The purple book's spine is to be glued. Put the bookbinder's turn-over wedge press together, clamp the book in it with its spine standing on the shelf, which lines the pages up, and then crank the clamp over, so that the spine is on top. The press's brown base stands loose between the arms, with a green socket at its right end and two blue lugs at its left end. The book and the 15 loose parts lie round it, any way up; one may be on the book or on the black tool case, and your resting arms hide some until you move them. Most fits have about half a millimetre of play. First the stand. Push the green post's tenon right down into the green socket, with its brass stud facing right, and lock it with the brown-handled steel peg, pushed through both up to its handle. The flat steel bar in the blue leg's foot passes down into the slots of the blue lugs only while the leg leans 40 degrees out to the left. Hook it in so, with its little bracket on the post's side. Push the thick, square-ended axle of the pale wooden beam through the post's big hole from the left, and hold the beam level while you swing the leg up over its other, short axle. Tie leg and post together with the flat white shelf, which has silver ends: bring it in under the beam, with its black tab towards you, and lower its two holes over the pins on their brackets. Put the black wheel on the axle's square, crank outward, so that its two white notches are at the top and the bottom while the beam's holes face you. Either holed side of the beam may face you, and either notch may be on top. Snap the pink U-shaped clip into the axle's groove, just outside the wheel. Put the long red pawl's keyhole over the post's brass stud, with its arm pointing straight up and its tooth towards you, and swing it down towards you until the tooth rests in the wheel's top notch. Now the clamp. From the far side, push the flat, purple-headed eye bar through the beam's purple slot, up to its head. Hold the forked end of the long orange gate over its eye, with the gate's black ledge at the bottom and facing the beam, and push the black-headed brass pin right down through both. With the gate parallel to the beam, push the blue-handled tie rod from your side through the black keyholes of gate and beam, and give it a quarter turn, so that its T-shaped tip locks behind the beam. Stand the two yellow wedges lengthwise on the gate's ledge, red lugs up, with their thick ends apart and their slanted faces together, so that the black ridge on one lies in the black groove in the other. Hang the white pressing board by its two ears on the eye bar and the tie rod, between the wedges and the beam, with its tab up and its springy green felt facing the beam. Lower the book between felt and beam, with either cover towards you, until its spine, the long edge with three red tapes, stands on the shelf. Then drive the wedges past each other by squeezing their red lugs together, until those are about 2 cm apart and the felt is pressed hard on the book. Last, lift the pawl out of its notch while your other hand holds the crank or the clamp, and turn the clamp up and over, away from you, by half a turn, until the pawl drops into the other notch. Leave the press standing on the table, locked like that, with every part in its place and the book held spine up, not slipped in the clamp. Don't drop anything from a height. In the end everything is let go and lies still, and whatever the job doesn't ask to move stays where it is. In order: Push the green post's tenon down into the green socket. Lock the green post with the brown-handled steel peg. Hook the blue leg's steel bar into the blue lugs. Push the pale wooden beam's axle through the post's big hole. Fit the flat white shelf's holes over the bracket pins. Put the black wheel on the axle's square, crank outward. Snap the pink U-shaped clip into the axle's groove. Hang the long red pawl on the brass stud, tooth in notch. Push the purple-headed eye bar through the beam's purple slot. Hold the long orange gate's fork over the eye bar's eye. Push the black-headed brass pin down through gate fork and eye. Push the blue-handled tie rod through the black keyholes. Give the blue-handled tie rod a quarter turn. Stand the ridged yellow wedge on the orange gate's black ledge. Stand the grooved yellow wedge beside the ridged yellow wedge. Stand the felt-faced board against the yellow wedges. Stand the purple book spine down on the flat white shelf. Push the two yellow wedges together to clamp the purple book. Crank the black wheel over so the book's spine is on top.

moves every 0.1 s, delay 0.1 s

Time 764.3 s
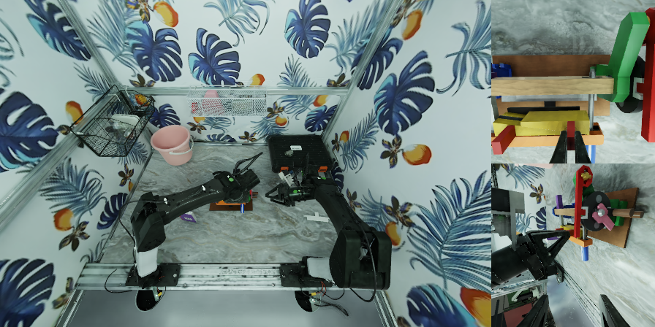C552 R524660330414549514550586504050 L488675338502593537600498501008

L500505498
L500505498
L500505499
L500505499
L500504499
L500504499
L500503499
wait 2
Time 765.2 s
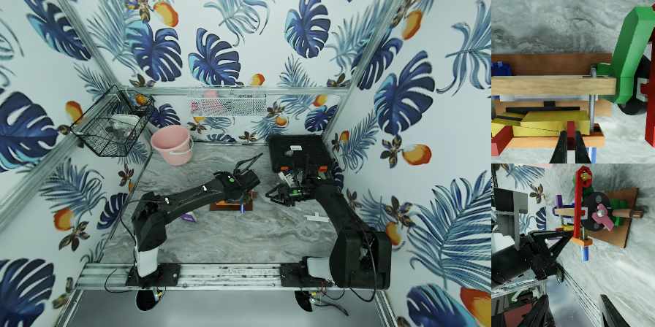C552 R524660330414549514550586504050 L488676338501593536600498501008

L500501499500500499519
L500501499500500499519
L500500499500500500515
L501496503
L501495504
L501495504
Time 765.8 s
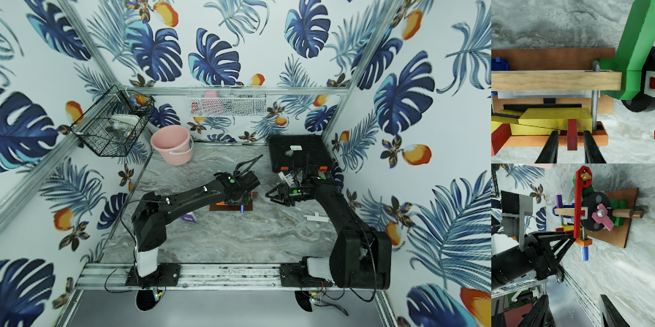C552 R524660330414549514550586504050 L488677337501594534600499501025

L501495504
L501495504
L501495504
L501495504
L501495503
L500497503
L500498502
L500499502
L500499501
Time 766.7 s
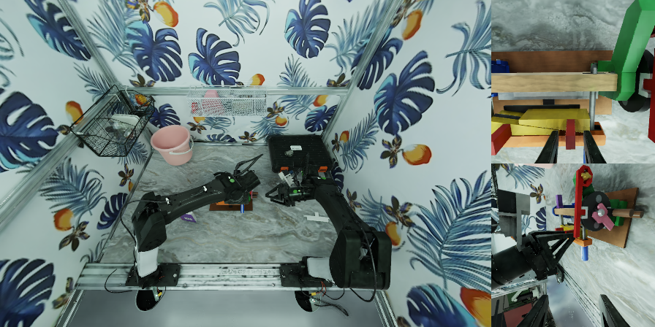C552 R524660330414549514550586504050 L488676337501593536600499501025

hold
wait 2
R503501499497502498500 L500496498
R506503499495504497500 L500493497
R513507498490508493500 L499490496
R519509498486512491500 L498489494
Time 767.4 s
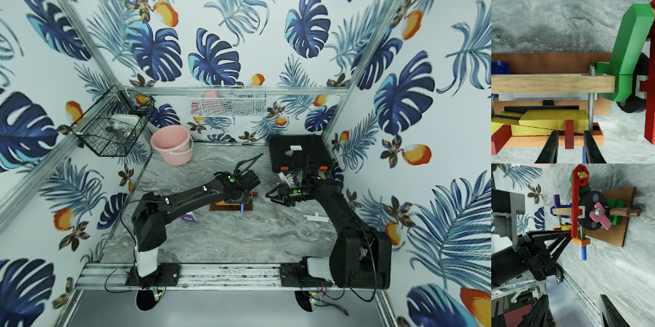C552 R525662330416552513552585501050 L489675338502593536600498501025

R524511498483516488500 L497486492
R526511498482517487500 L497483490
R527510496482518486500 L497477489
R527510496483519486500 L496472487
R528510495483520486500 L495477489
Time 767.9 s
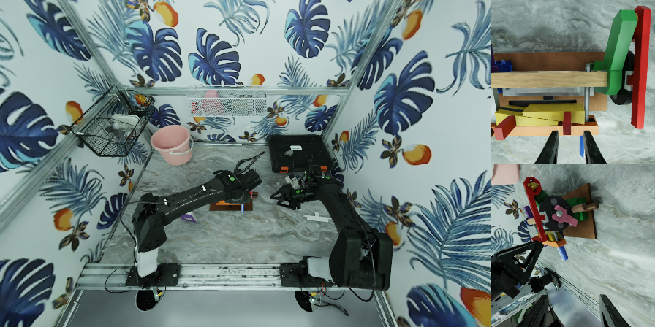C552 R533667329427567515562574473050 L490671336501593536600499501025

R528510495483520486500 L494482491
R529510495484521486500 L493489493
R529509495484521486500 L494491494
R529509495485522486495 L495491495
R529509495486523485495 L496491495
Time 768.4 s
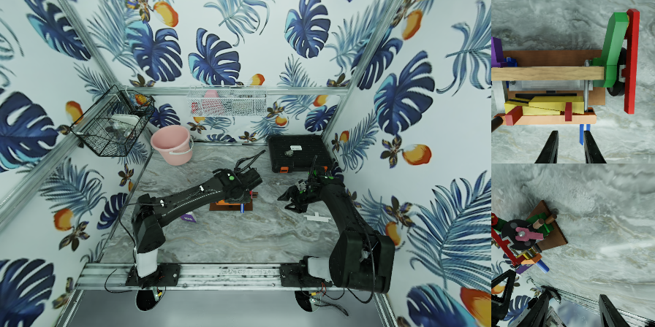C552 R542672328443580515564555446049 L489669335500593536600499501025

R530509495486523485500 L497492496
R530509495487524485500 L498495497
R531510495488524485500 L499499499
R531510495488525485500
R531511494489525485500 L500502500
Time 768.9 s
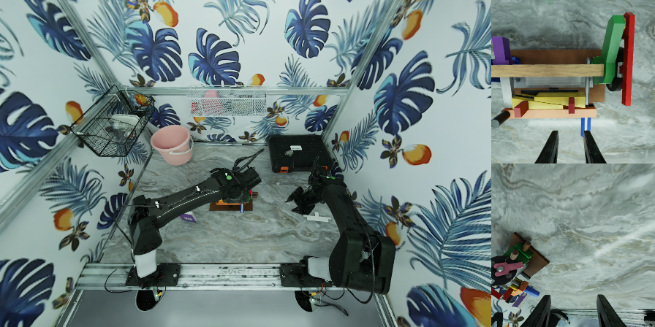C552 R551676326461591514555535424046 L488666334501593536600498501025

R532512494489526484500 L500502500
R532513493489526484500 L500502500
R532514493489526484500 L500502500
R533516492490526484495 L500502500
R533518492490526483495 L500502500
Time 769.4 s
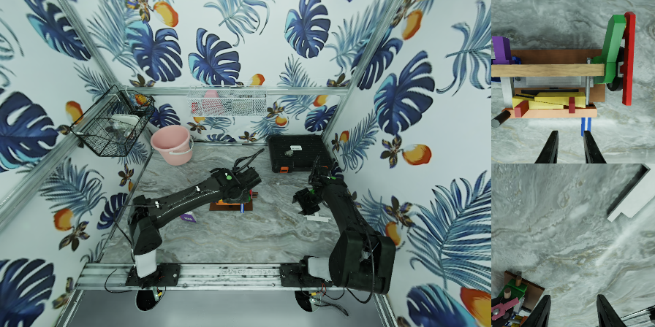C552 R560679325480597511536518409044 L488666334501593536600498501025

R533518491491527483500 L500502500
R533518491492527482500 L500502500
R526513492494520486500 L500502500
R525512493495519487500
R524511493496518487500
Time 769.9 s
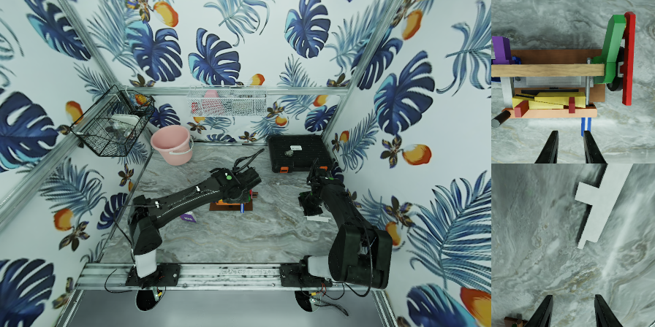C552 R568684324497600506515507401042 L488666334501593536600498501025

R523512492496518487500
R519510491496514490500
R518508492496512491500
R517507492496511491500
R517508492496512491500
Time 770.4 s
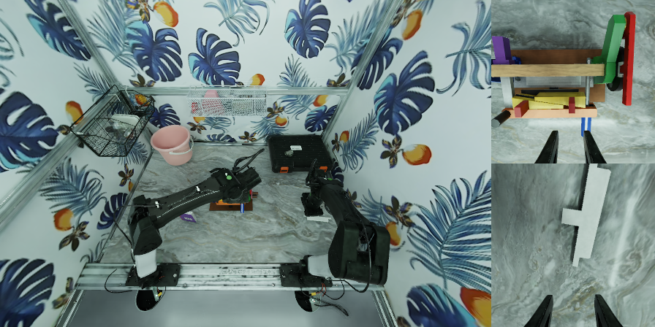C552 R572686324507600503501503400042 L488666334501593536600498501025

R517508491496512491500
R517508491496512491500
R516507490496510492500
R513506490497508493500
R511504491497506495500
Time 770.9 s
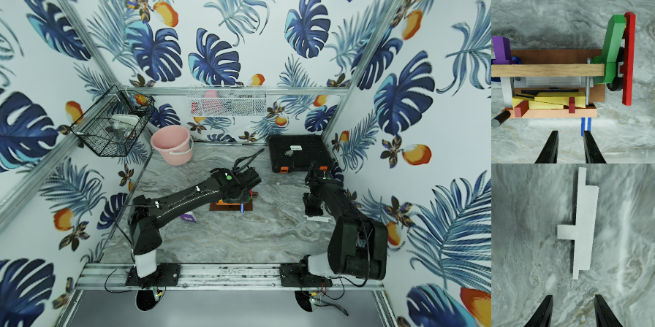C552 R575688324513599501492503400042 L488666334501593536600498501025

R509504491497504496500
R508503492497504496500
R508503492497503496500
R506503492497503497500
R504502494498502498500
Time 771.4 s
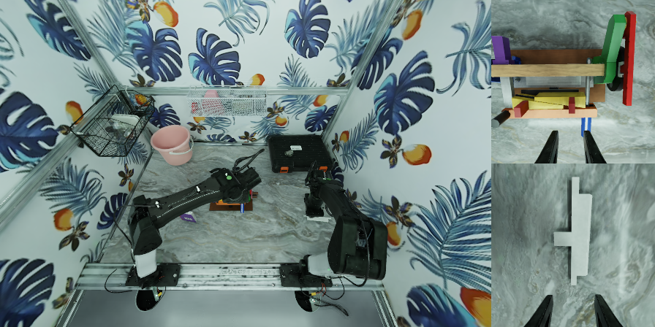C552 R577688323516599500489501401042 L488666334501593536600498501025

R502501496
R500500498
hold
hold
hold
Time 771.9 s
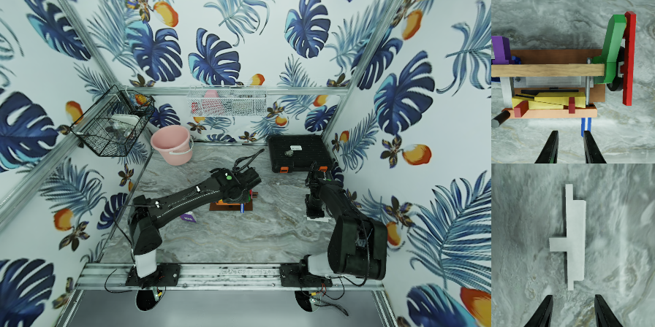C552 R577689322518598498488501401042 L488666334501593536600498501025

R499504499
R500509499
R500517499
R501521502
R502520505
R502513507503499500500
R502510509504499499500
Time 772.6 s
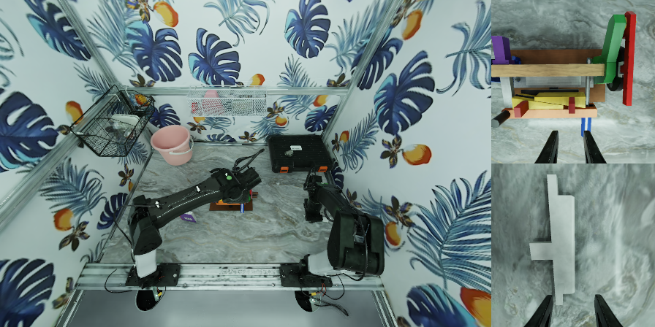C552 R577696319517598495487497401042 L488666334501593536600498501025

R502509509504499499500
R502510507503499500500
R501508506
R501507506
R501508506502498500500
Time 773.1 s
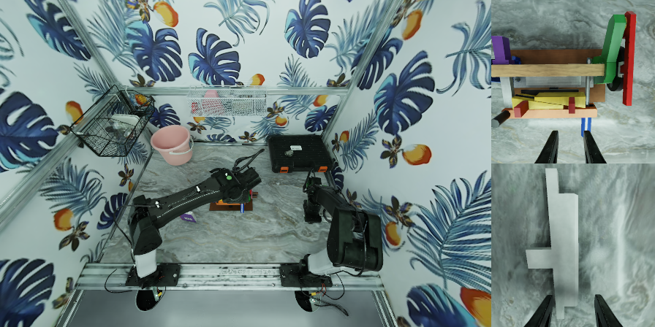C552 R578699320517598496487498401042 L488666334501593536600498501025

R501509506
R501507505
R501504505502498500500
R501502505503498500500
R501501505502498500500
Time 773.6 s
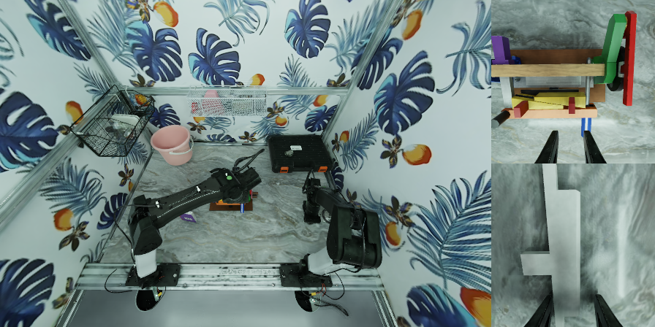C552 R578702320517598496487498401042 L488666334501593536600498501025

R501500505
R501500505
R501500505
R500500504
R500500503
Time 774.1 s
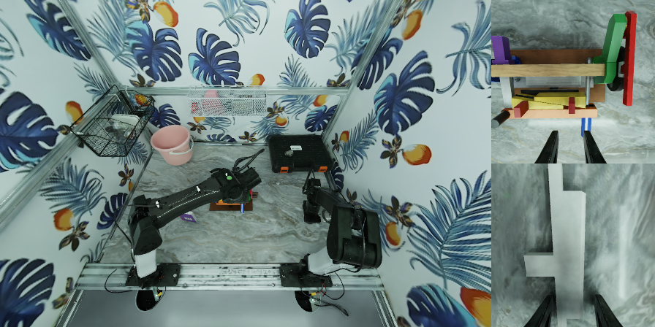C552 R578702321518598497488499401042 L488666334501593536600498501025

R500499502
hold
hold
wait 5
R499499501501500500460
R499499500501500500460
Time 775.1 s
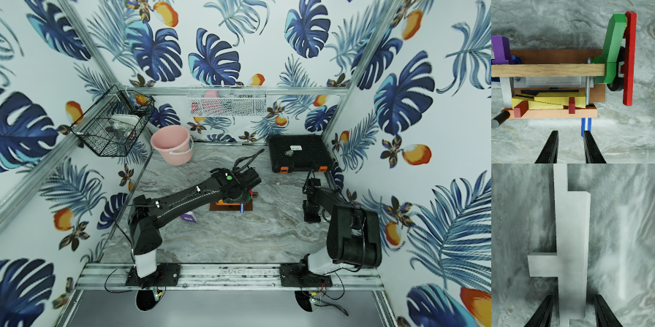C552 R578702321518598498489500401023 L488666334501593536600498501025

R499500500500500500478
R499500500500500500478
R499500500500500500478
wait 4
R500496500 L498494506499501498500
R500492500 L495488513500503495500
R500487500 L493478521500506491506
R500482500 L490467528501509487506
R500479500 L491459529502511484500
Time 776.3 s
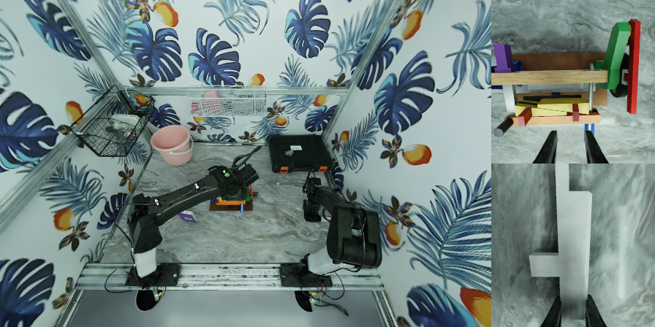C552 R578700322518598498489500401023 L485666339504594534600496499031

R494477501502498501490 L494450528503513481500
R489476502503496502490 L497446527504514480500
R484475502504495502490 L499445527505515480500
R477477505506492503490 L500443528505516479508
R471480508508490504490 L499442527505516479508
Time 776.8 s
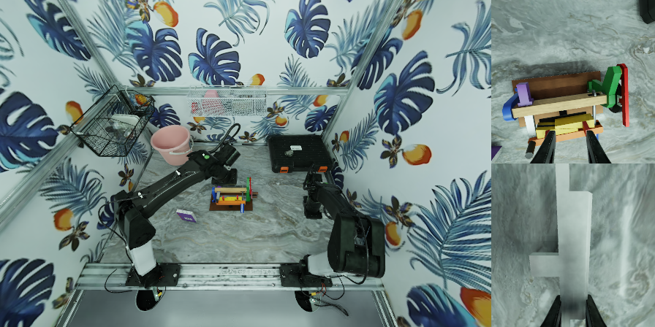C552 R575692324517599503493505400023 L479656352522592532597480489034

R469483509509489505490 L499442526506516479505
R466483512511488506490 L498447524505516480500
R464483513512487506490 L498454522503517482500
R467485512511488506490 L500464518501516485500
R466485514512487506490 L503477508500513489500
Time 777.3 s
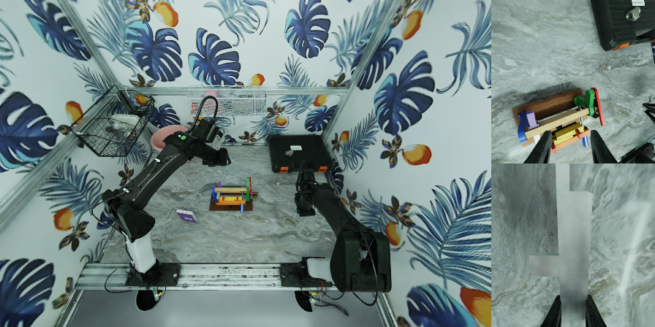C552 R562685327509598517509517402023 L475638365545582534589461476039

R464484516513487507490 L505487497499510493500
R469486515512488506490 L507490492499508495500
R466484516513487506490 L507488495501506495500
R464483518515486506490 L506487497502504495500
R468484517513487505490 L506487498502503495500
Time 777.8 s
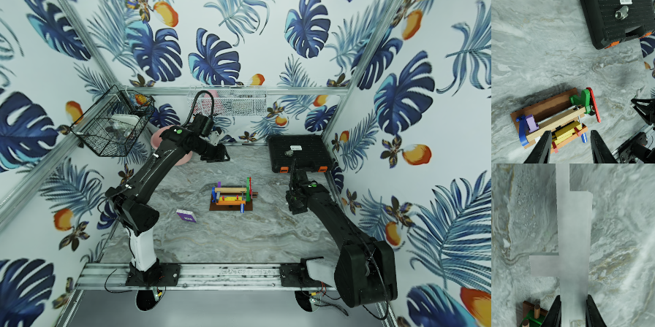C552 R550681331499596530522529407023 L476638365549582529586458472039

R467482518515486506490 L505488499502503496500
R465481519515485507490 L503489500503502497500
R469482518514486506490 L501493501
R465480519515485506490 L500498500
R462478521517484507490
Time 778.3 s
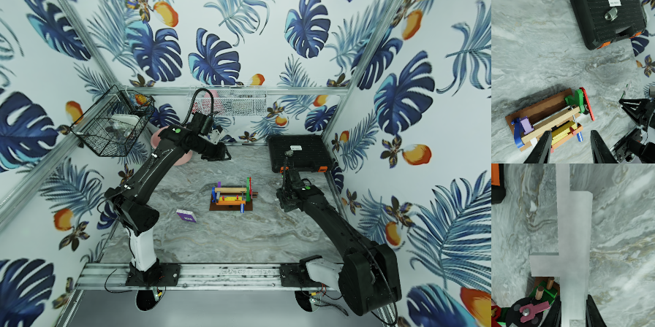C552 R539677336488591540534541416023 L477635365553580528584456469039

R467479519515486506490
R464476521517485507490
R462474522518483507490
R466475520516485507490
R463473522518484507490
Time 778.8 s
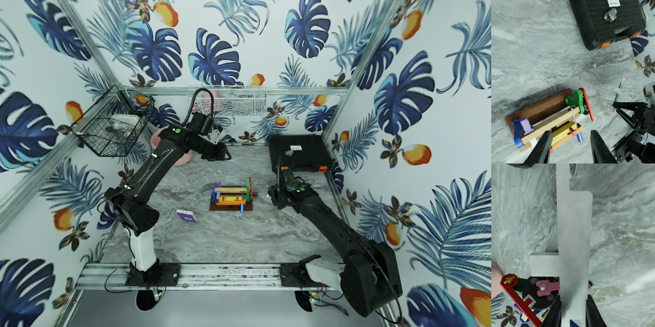C552 R527673340474584547545554429023 L477635365553580529584455469039

R460471524519483508490
R464474522517485507490
R461473523518484508490
R458471524519482508490
R463473521517485507490
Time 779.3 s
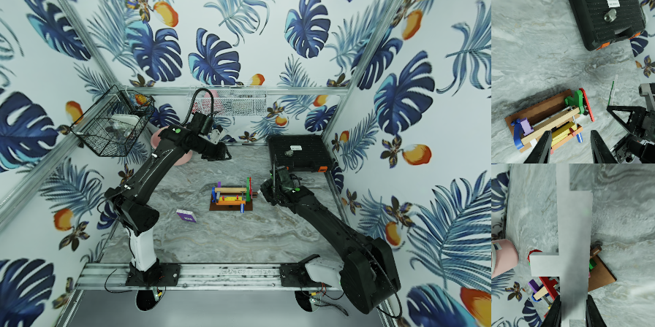C552 R516668344461576553551565444023 L477635365553580529584455469039

R460470522518483508490
R457467522520482509490 L499498500
R464470520518485508490 L499498500
R460468520519483509490
R457466521520482509490
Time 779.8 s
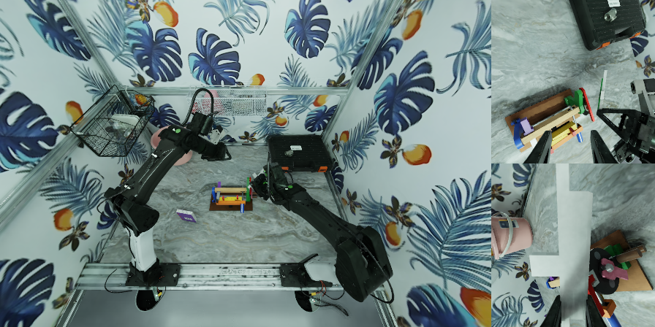C552 R505664349448567554555574461023 L477635365553580529584455469039

R463469519518484508490
R462468517519484509490
R465468515519485509490
R463468516519484509490
R470471513516487508490
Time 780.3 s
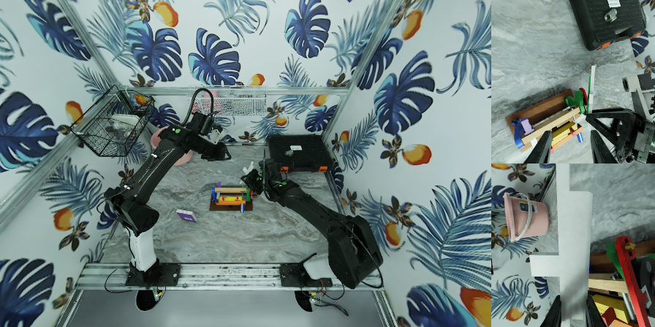C552 R494660354436556552554581479023 L477635365553580529584456469039

R474471511515489507490
R476473510514490507490
R476474510514490506490
R478476509513491506490
R480477508513491506490
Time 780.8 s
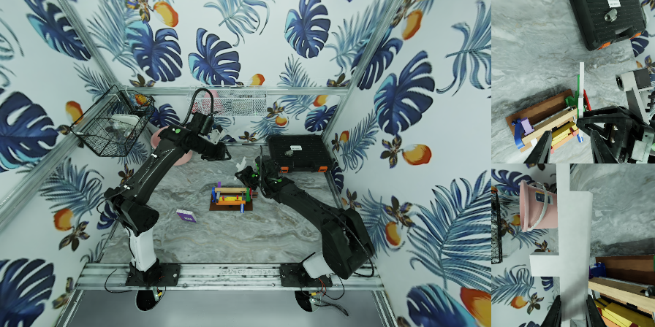C552 R489657357429550550553584490023 L477635365553580529584456469039

R481477507513492506490
R481477507512492506490
R481477507512492506490
R483477507511493505490
R486479506511494505490
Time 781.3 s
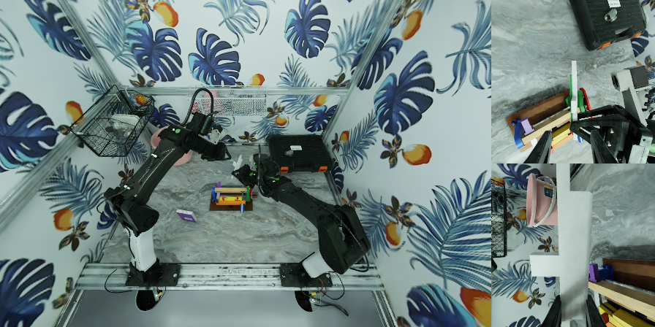C552 R485655358426547548551586496023 L477635365553580529584456469039

R488481504510495504490
R489482503509496504490
R490483503508496504490
R490483504508496504490
R492485504507497504490
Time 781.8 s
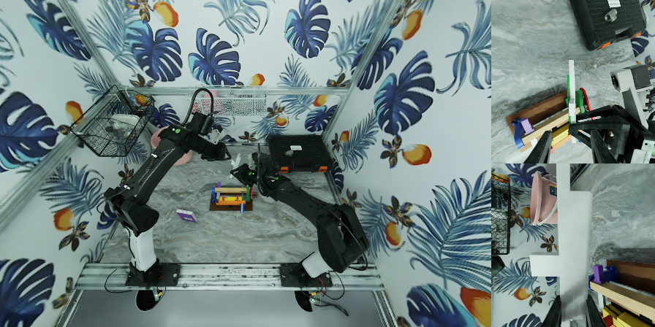C552 R484653358424544548550587500023 L477635365553580529584456469039

R494488503506498503490
R497493502504499502490
R498497501
hold
hold
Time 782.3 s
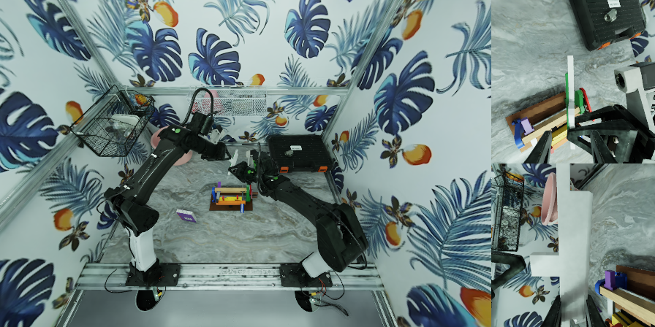C552 R482650359422539549547588506023 L477635365553580529584456469039

R501503500
R501503499
R501502499
R501502499
R501502499
R501502499
R501502499
R501502499
R501502499 L504505503
R501502499 L506509505500500499500
R501502499 L507509506
R501502499 L509513506
R501502499 L510516505
R501502499 L510519505
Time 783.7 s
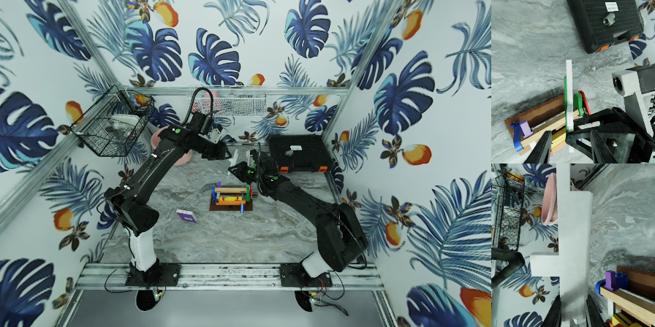C552 R482650359422539549547588506023 L478635366554579531584455469039

R501502499 L508518505
R501502499 L509518505
R501502499 L510520504
L511521504
L510522504
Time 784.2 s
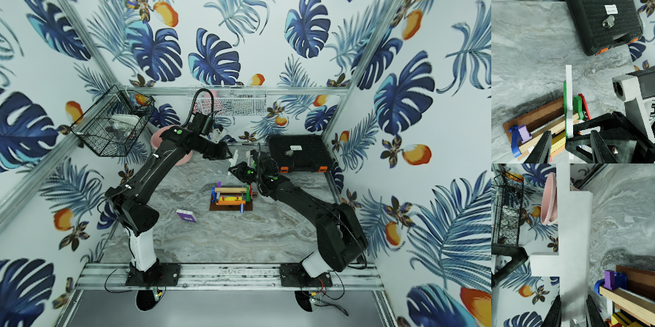C552 R482651359422539548547588506023 L479636367554578531583455469039

L509520504
L507521504
L507521503497500502500
L506521503497500502500
L506521503497501502500
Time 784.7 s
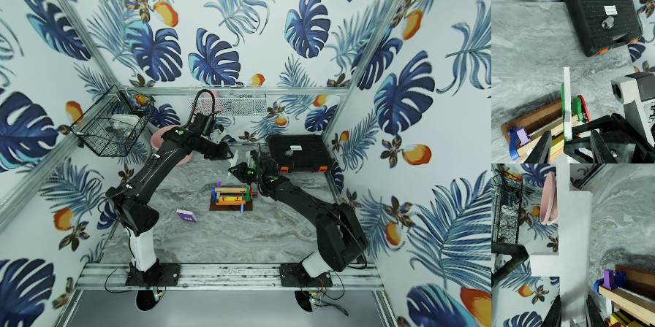C552 R482651359422539548548588505023 L479636367554578532583455469039

L506520502497501502500
L506518502497501501500
L504514502
L502508502
L501502501
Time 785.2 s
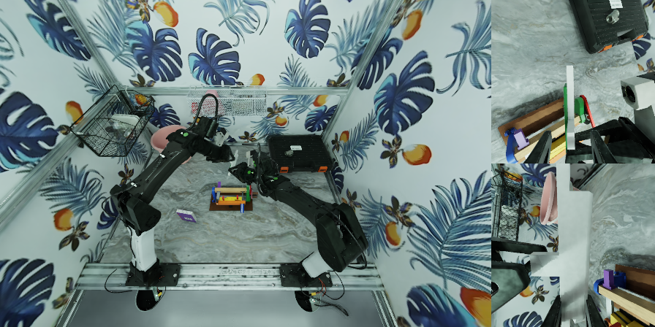C552 R482651359422539548548588505023 L481641368553579529584455469039

hold
hold
hold
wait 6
L500501498
L501502498
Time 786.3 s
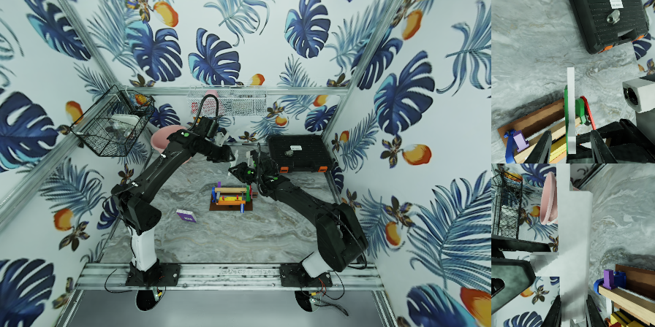C552 R482651359422539548547588505023 L481642368553579530584455469039

L501501498
L501497499
L501495500
L501494499
L501493499
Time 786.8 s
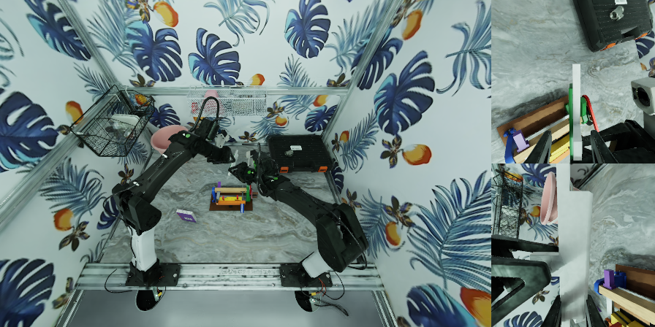C552 R482650359422539548547588505023 L481644368553580529584455470039

L501493499
L501494499
L501494499
L501494499
L500495498
L500495498
L499495499
L499496499
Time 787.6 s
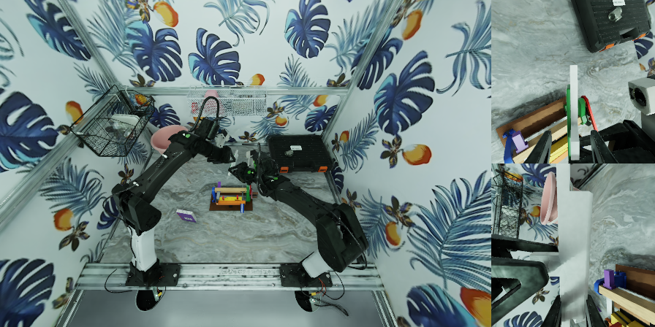C552 R482650359422539548547588505023 L481642368554579529584455469039

hold
hold
hold
L500501500499500500461
L500500500499500500461
